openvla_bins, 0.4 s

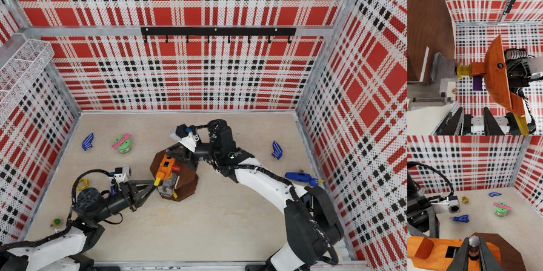R -107 53 749, -96 2 28, 17 -77 62, 13. L -168 162 763, 85 -39 34, 2 -63 -78, 22. Camera 876, 1 -64 -77

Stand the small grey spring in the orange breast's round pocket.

128 129 130 128 128 128 0 128 128 128 128 128 128 60
